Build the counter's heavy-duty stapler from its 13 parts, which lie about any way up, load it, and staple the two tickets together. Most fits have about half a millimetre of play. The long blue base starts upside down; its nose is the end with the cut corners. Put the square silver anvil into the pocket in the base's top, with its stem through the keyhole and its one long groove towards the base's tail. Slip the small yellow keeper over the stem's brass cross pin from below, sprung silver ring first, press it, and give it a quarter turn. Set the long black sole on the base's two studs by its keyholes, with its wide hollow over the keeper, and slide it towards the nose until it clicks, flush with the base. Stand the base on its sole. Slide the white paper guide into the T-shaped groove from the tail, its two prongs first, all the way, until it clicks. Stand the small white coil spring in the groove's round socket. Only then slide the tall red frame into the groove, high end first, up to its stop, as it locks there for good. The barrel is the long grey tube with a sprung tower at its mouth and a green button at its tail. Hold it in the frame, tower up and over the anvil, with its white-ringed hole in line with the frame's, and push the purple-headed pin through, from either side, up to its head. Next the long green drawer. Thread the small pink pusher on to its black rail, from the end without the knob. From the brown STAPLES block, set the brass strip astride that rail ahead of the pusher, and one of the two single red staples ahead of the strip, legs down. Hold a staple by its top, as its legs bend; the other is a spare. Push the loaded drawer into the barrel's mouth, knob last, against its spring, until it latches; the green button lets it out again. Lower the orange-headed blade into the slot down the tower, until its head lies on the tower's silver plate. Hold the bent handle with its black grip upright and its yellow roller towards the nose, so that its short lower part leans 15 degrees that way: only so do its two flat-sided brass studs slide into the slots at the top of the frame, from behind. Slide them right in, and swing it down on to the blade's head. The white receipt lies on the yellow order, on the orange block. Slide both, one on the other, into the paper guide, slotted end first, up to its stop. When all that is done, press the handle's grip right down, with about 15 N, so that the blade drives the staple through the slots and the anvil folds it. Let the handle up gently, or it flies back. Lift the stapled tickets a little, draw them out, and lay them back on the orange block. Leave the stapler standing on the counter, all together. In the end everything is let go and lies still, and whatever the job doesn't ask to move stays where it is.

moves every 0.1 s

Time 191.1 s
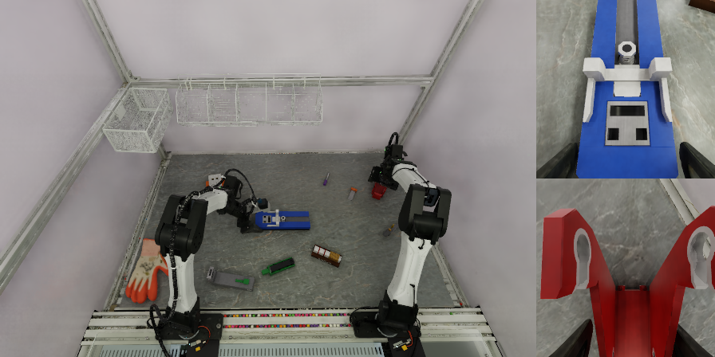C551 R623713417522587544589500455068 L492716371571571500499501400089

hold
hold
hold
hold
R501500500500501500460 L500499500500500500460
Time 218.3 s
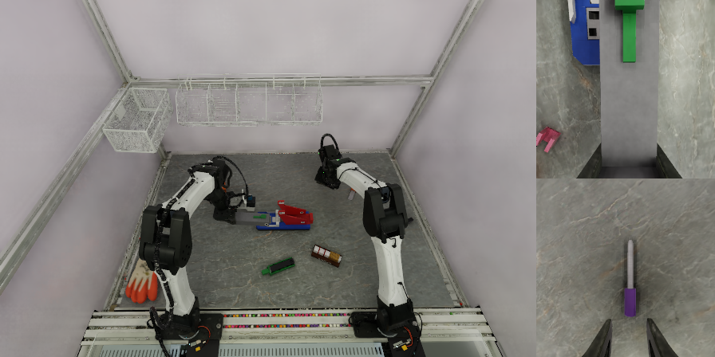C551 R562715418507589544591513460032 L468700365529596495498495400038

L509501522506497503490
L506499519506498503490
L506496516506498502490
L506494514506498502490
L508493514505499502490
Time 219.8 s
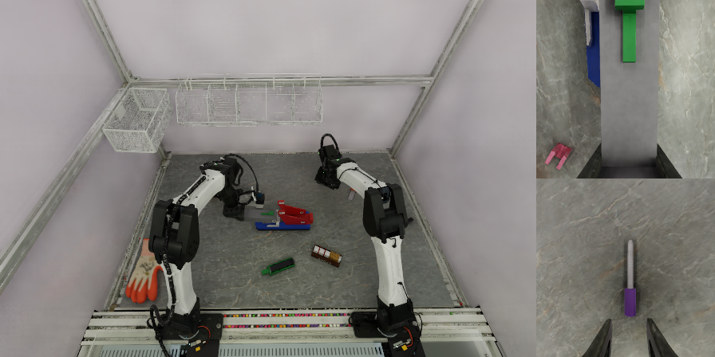C551 R562715418507589544591513460032 L474702369527596497499497400038

L499496507504499501490
L500497505
L500497503
L501497502
L501497501
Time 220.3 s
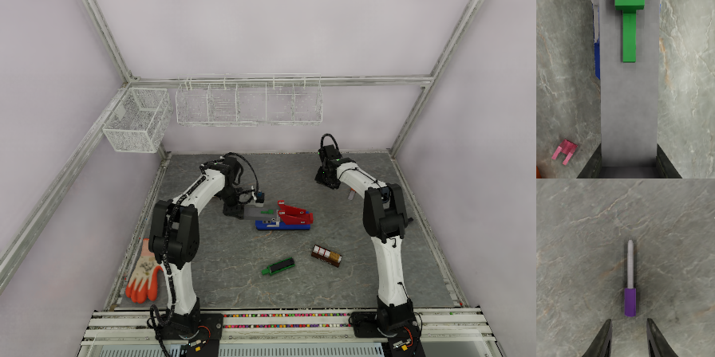C551 R562715418507589544591513460032 L474702371526596499500499400038

L501497500
L501497500
L501497500
L500497500
L500497500
L500497500
L500497500
L500497500
L500498499
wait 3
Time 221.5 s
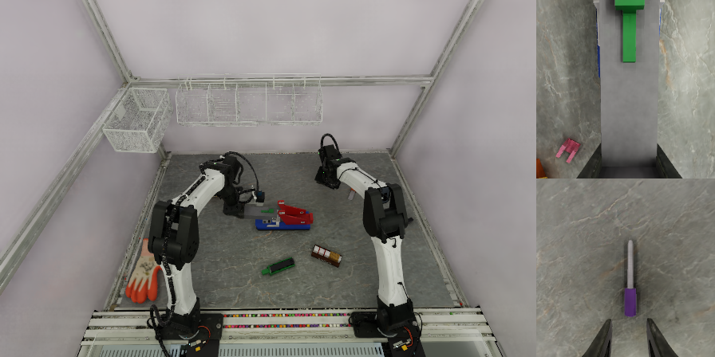C551 R562715418507589544591513460032 L475701371527596500500500400038

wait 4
L502501499
L504501500
L505501501
L506501501
L506501502
L506503501500500499490
L504503501
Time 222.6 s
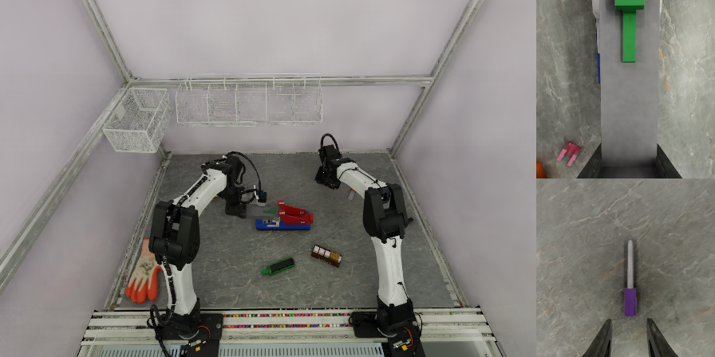C551 R562715418507589544591513460032 L476700371527596501499501400038

L503504502
L502504502
L502504502
L502504502
L502504502
L502504501
L501504500
L501504500
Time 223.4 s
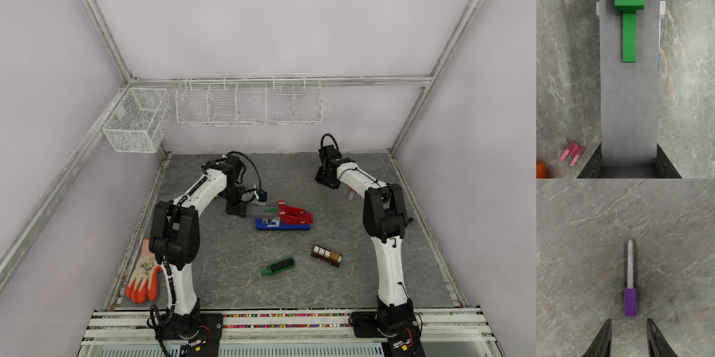C551 R562715418507589544591513460032 L477700371527596502500502400038

L501503499
L501503498
L501503498
L501503499
L495502498
L489501498
L487503496
L487504494
L488503494
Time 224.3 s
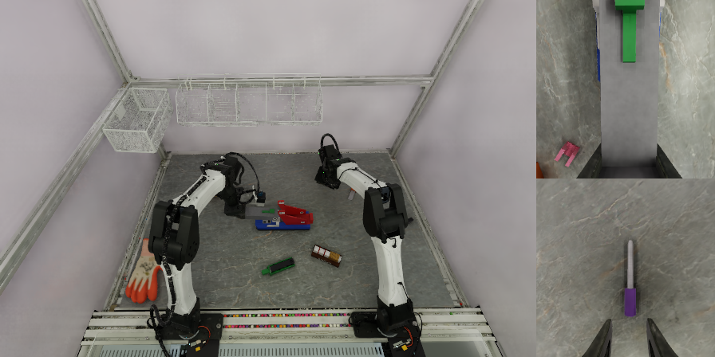C551 R562715418507589544591513460032 L475701371527596501500501400038

L492499497
L498496500
L502496500500501500490
L504496500
L505496501
L506496502
L507496503
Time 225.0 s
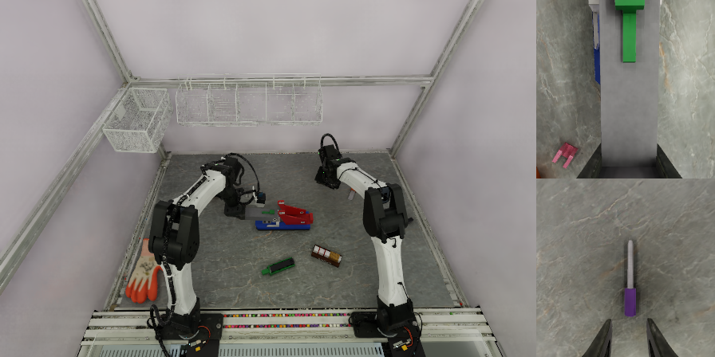C551 R562715418507589544591513460032 L476702370527596500499500400038

L507497503
L504498502
L502498502
L500497502
L500497502
L500497502
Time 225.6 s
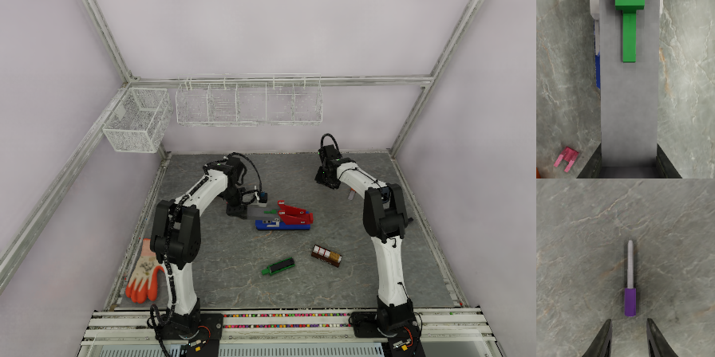C551 R562715418507589544591513460032 L477702371527596500499500400038

L500497502
L499498501
hold
hold
hold
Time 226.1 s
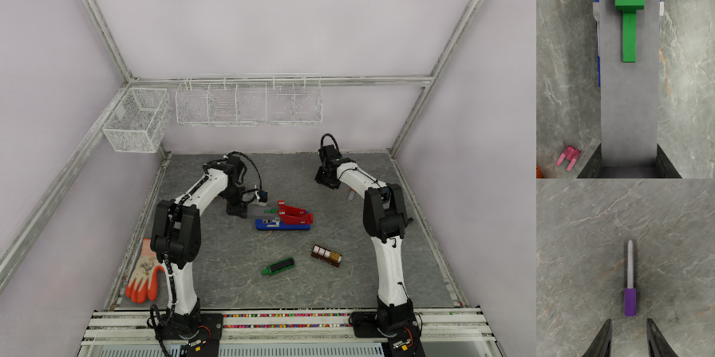C551 R562715418507589544591513460032 L477701371527596500499500400038

hold
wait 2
L502500502
L505500502501500500490
L507500502
L508499501
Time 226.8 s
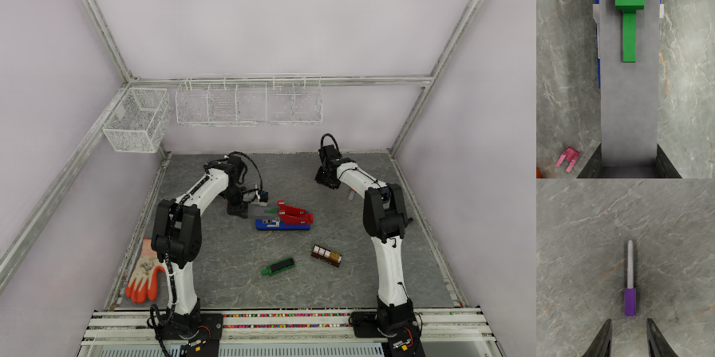C551 R562715418507589544591513460032 L478701371527596499499499400038

L509499501
L509499502
L509500502
L510500502
L507500502
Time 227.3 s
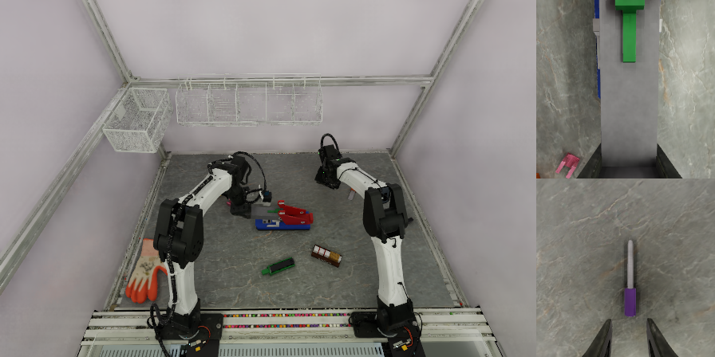C551 R562715418507589544591513460032 L481701371528596499500499400038

L504500502
L502500502
L502500502
L502500502
L502500502
L501500502
L501500502
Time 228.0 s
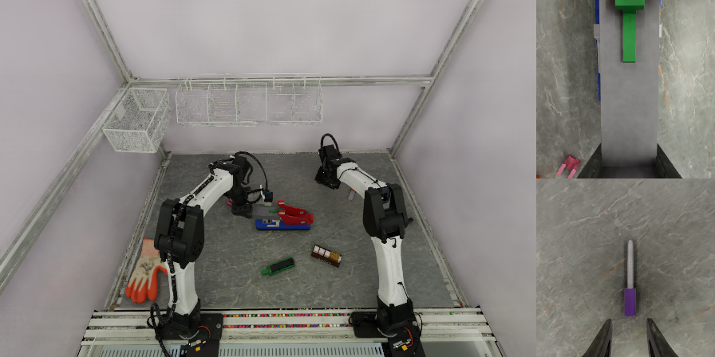C551 R562715418507589544591513460032 L482701371528596499500500400038

hold
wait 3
L508500501
L518501501500498500490
L527500501
L531500502
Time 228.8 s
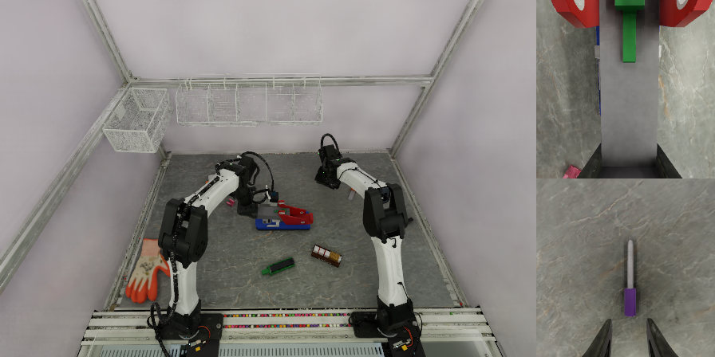C551 R562715418507589544591513460032 L487701371528596500499500400038

L528501502
L523503502
L520505502500498500490
L517505502
L513504502
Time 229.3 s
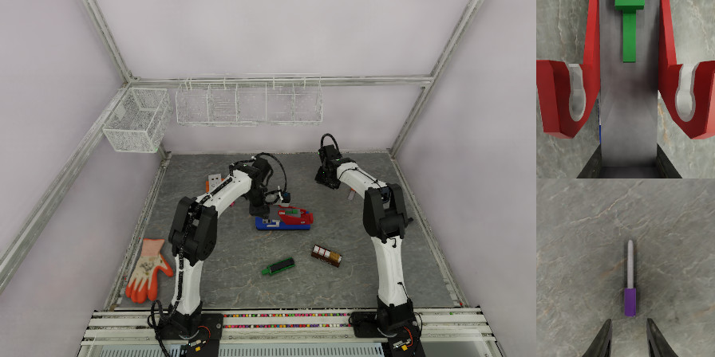C551 R562715418507589544591513460032 L498703371528596500499500400038

L511503502
L510504502
L508503503
L507504503501500500490
L506505502
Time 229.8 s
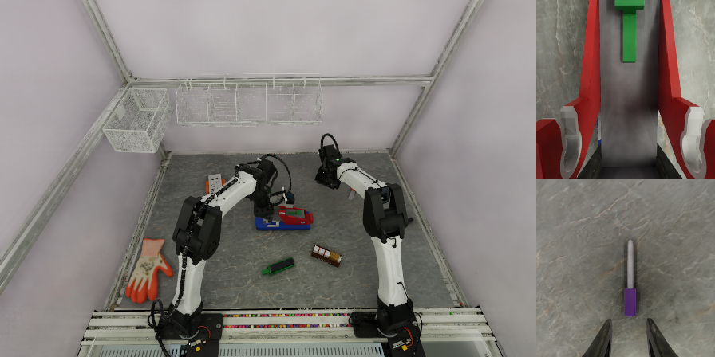C551 R562715418507589544591513460032 L501704371528596500499500400038

L505505502
L504506501
L503507500500500501490
L501507500
L500506500
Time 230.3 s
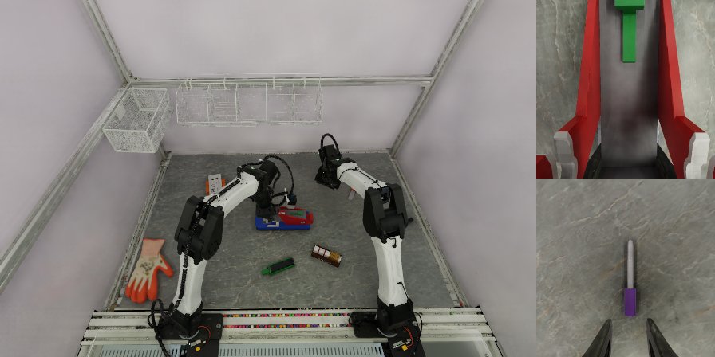C551 R562715418507589544591513460032 L503706371528596500499501400038

L499505500
L499503500
L499502500
L499502500
L499502500
L499502500
hold
L500502500
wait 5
R501504502
R502507504500501500500
R502510506501502500500
R502512507
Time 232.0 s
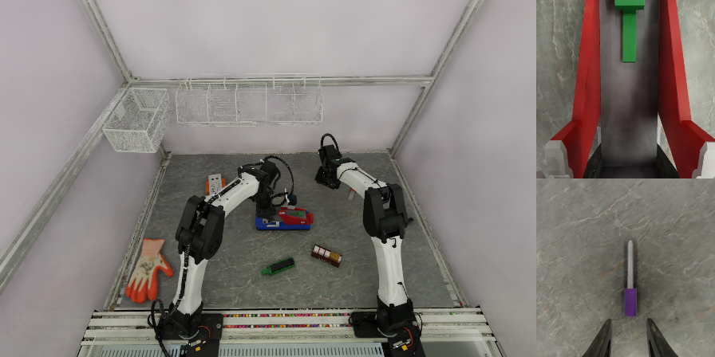C551 R562714418507589545591513460032 L503706371527596500499501400038

R502514508
R503518507
R503521507499501499500
R503522506
R502523505
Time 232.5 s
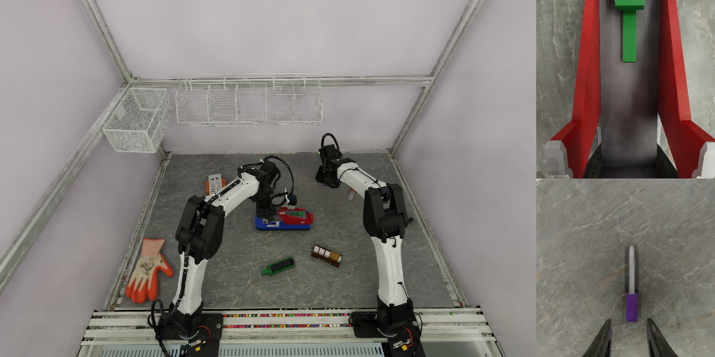C551 R563714420507588546591514460032 L503706371527596500499501400038

R501521504
R501518505
R501517505
R501517505
R501514504
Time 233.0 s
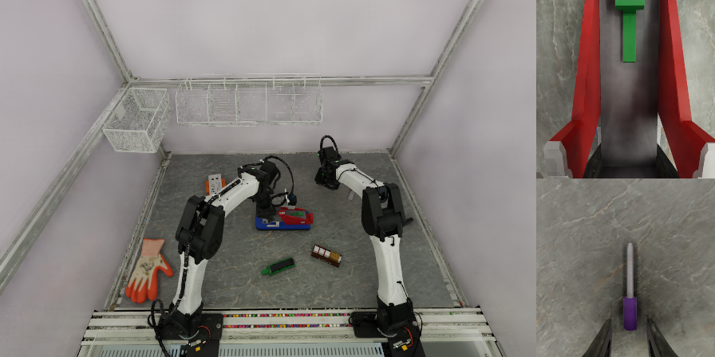C551 R563718420507589545591513460032 L503706371527596500499501400038

R501507504
R501500504
R501500502
hold
hold
hold
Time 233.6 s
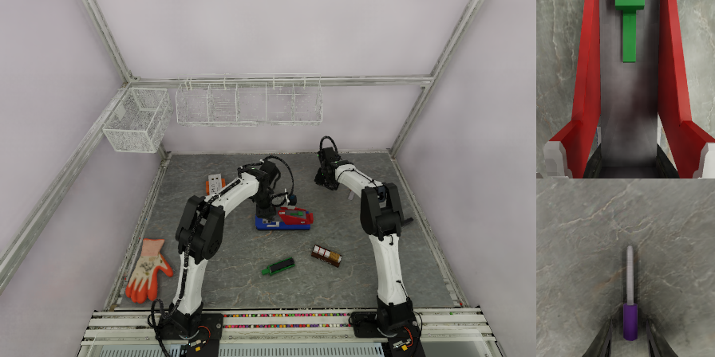C551 R563720421508589545591513460032 L503706371527596500499501400038

R500500499499500500468
R500500499499500500468
R501500499499500500487
R501500498499500500489
R501500498499500500489
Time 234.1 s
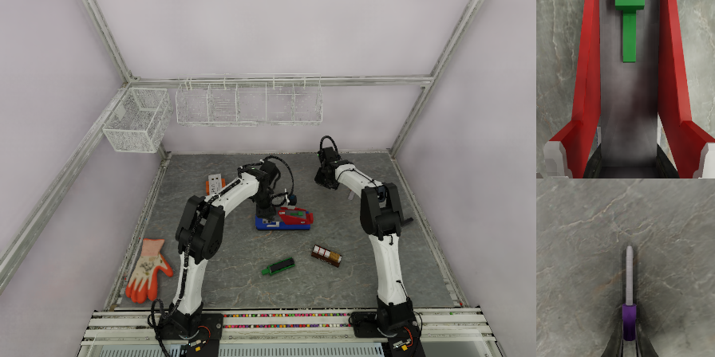C551 R563720421508589545591513459012 L503706371527596500499501400038

R500500498499500500489
R499491498
R499481498
R493464495505498502490
R488451491509496505490
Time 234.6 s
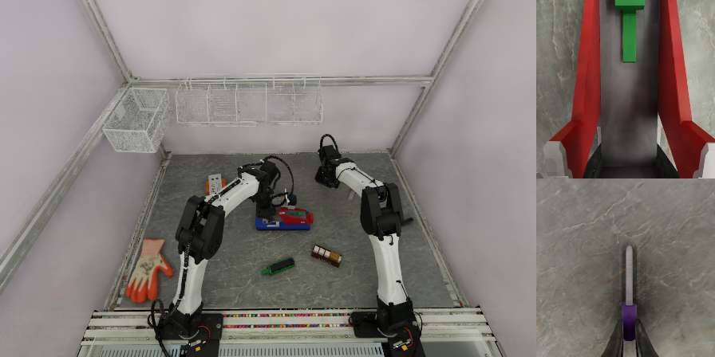C551 R563717420508589544591512459012 L503706371527596500499501400038

R483441473514493507490
R477430463519491511490
R472436461520490512490
R470447467520490512490
R472461471517491511490
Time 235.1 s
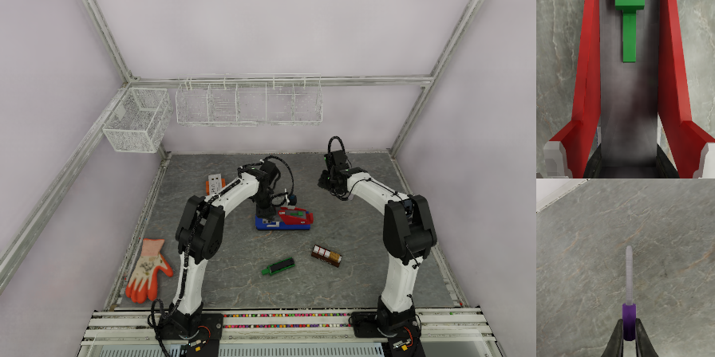C551 R559700404497583556592524468012 L503706371527596500499501400038

R479477480512494508490
R480479478510494508490
R479478474511494509490
R478478463510494510490
R481476473510495509490
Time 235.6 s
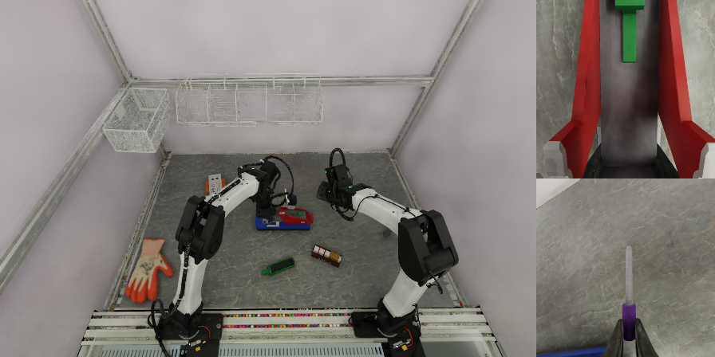C551 R555699392491580560592529475012 L503706371527596500499501400038

R480477475509495509490
R480482472508495509490
R479488461507494509490
R482488470506495508490
R483487471506495509490
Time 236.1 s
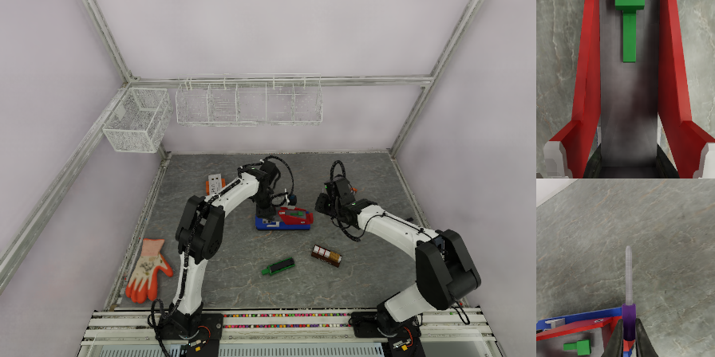C551 R549696378483576563592535482012 L503706371527596500499501400038

R483489470505496508490
R481494459504494508490
R484493469504495507490
R485494470503496507490
R485496468502496507490
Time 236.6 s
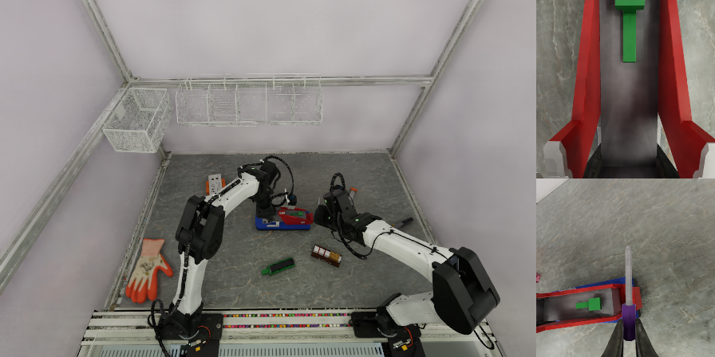C551 R545696366476575562591539488012 L503706371527596500499501400038

R482500459502495507490
R486498469502496506490
R487501471501497505490
R486504470500496505490
R483509461498494505490
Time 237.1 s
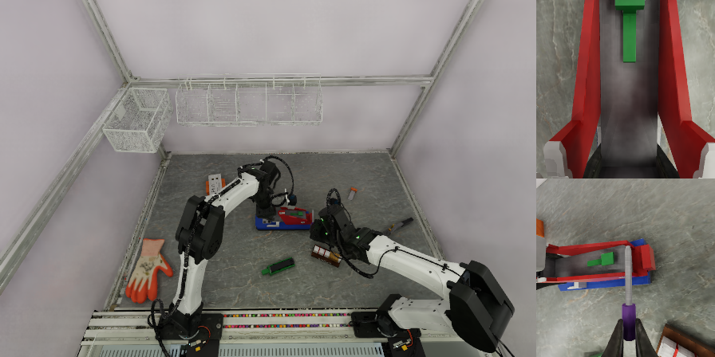C551 R538697353469574559590543494012 L503706371527596500499501400038

R487505470499496504490
R487509475498496503490
R487515478498495502490
R488518478497495501490
R491521485498496501490
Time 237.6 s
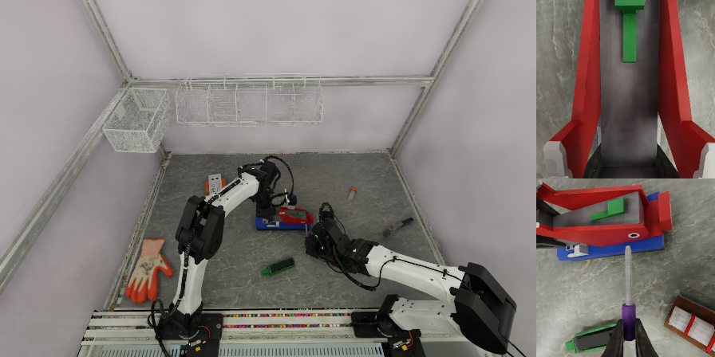C551 R532703341463577552590543500012 L503706371527596500499501400038

R492519493499497501490
R494518496
R494512497500498502490
R495506501501498503490
R496502504501498502490
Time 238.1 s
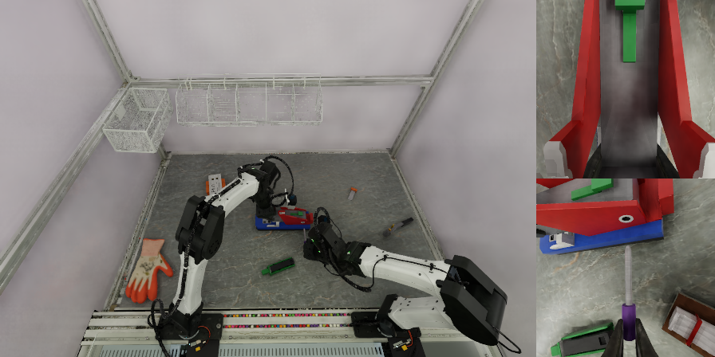C551 R532709341465579550591541499012 L503706371527596500499501400038

R497502506501498502490
R497501507501498502490
R496498509502498503490
R495496509502498503490
R493493508502497504490
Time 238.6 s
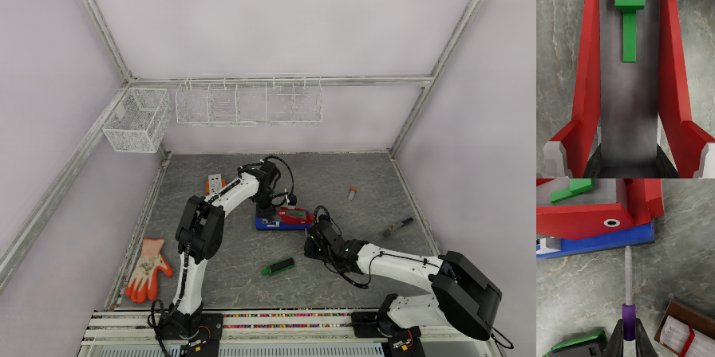C551 R534711343467581548592539497012 L503706371527596500499501400038

R492492506503497504490
R491491504503496504490
R491492502503497504490
R491492502503497504490
R491492502503497504490
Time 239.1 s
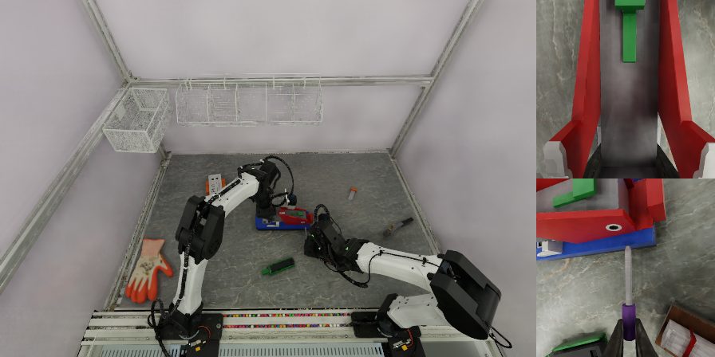C551 R533711343467581549592539498012 L503706371527596500499501400038

R493493502502497503490
R495495501502498503490
R497496501
R498497501
hold
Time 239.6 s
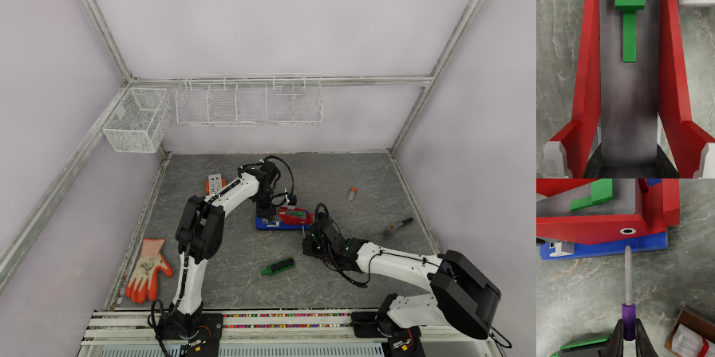C551 R531710344463579549591542501012 L503706371527596500499501400038

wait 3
R501501499
R501502499
R501502499
R502502499
R502502499
R502502499
R501502500
R501501501499499499490
R501501503
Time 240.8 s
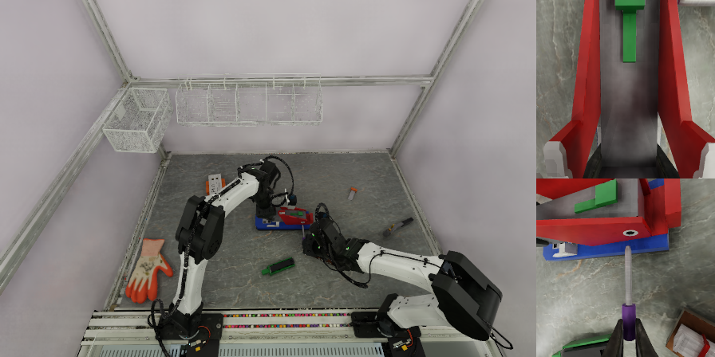C551 R531709344462578550590543501012 L503706371527596500499501400038

R501501504498499499490
R501501505
R500500506498500498490
R499500505
R498500504
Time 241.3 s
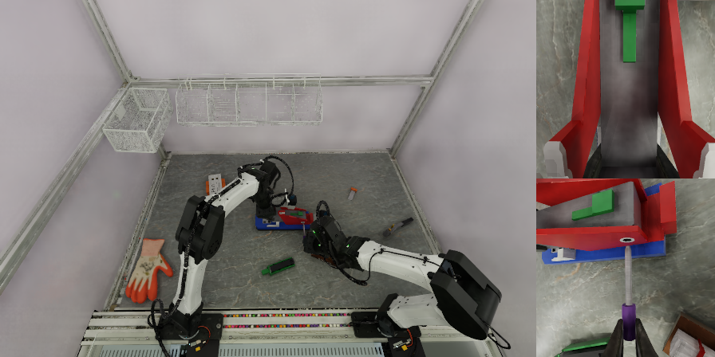C551 R532709346462578549590543501012 L503706371527596500499501400038

R499501502
R499502501
hold
hold
hold
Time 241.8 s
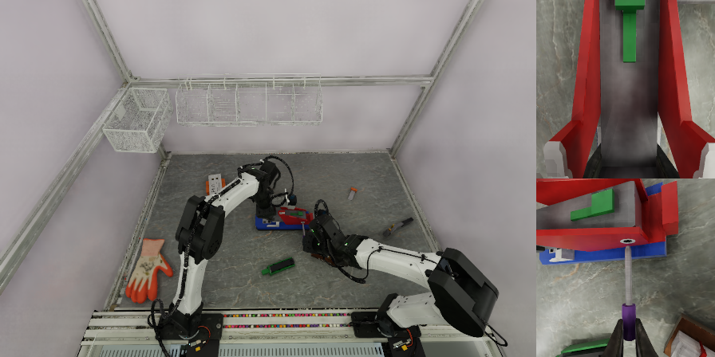C551 R532709346464580548591542500012 L503706371527596500499501400038

hold
hold
R499500502
R499499504
R499498507
R499498507
